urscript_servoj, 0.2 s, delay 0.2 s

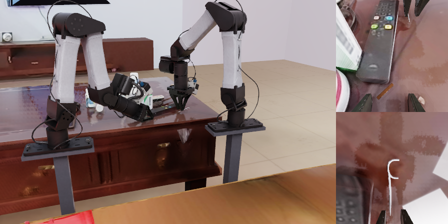R joints 32 96 53 -49 0 89, 224 -171 20, -2 -1 -100, -84 -55 2, 18. L joints -61 103 19 52 -1 -1, 179 -17 14, 42 -74 -52, -87 -49 0, 41. Camera -889 218 424, 90 -27 -34, -29 -96 0
servoj([0.5519, 1.6731, 0.9321, -0.8509, -0.0026, 1.5449]) # right
rq_move(204) # right
servoj([-1.0723, 1.7951, 0.3369, 0.9093, -0.0153, -0.0100]) # left
rq_move(141) # left

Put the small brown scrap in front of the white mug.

servoj([0.5463, 1.6731, 0.9317, -0.8505, -0.0027, 1.5405]) # right
servoj([-1.0749, 1.7992, 0.3590, 0.9058, -0.0181, -0.0116]) # left
rq_move(145) # left
